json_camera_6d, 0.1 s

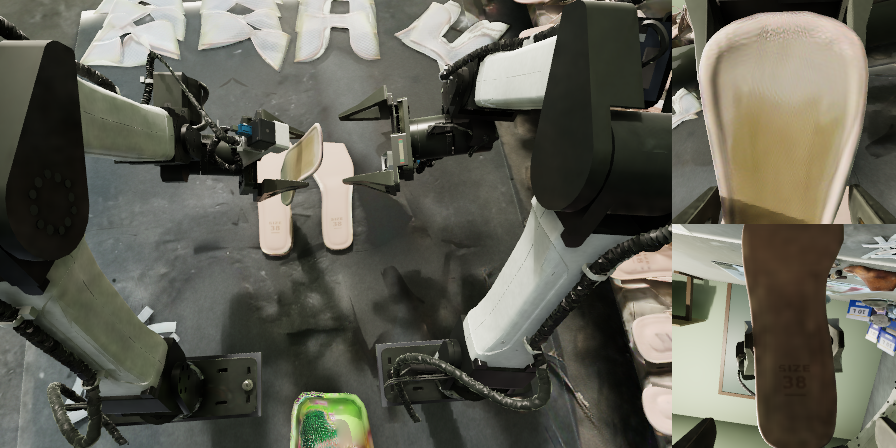R 19 -110 540, -98 9 20, 6 99 -15, 93. L -57 -99 573, 94 -1 35, 6 99 -12, 75. Camera 749, 3 -30 -95
{"right": {"position": [0.019, -0.110, 0.540], "rotation": [0.214, 0.132, 0.968, 0.057, 0.988, -0.147], "gripper": 0.093}, "left": {"position": [-0.057, -0.099, 0.573], "rotation": [0.348, -0.135, -0.928, 0.059, 0.991, -0.123], "gripper": 0.075}}

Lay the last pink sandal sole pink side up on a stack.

{"right": {"position": [0.019, -0.110, 0.540], "rotation": [0.214, 0.134, 0.968, 0.056, 0.987, -0.149], "gripper": 0.094}, "left": {"position": [-0.052, -0.104, 0.559], "rotation": [0.299, -0.126, -0.946, 0.044, 0.992, -0.118], "gripper": 0.060}}
